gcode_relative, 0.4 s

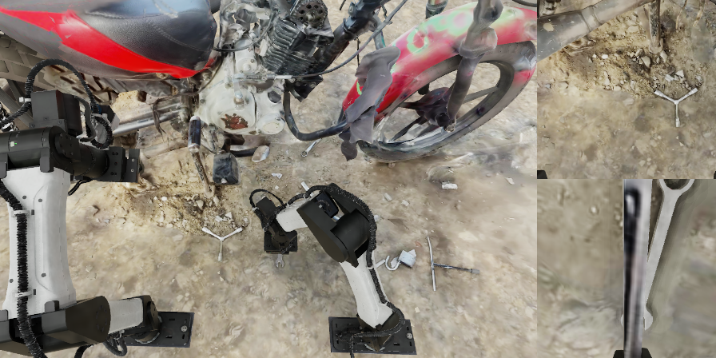R 254 -49 71, -1 1 -100, 1 -100 -1, 8. L 282 321 490, 48 -2 -88, -1 -100 2, 94. Camera -84 -5 1048, 53 0 -85, 3 -100 2

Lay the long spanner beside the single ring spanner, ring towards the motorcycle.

T1 G91 G1 X-3.9 Y26.1 Z-23.0 A-0.1 B0.7 C-4.0 S0.0
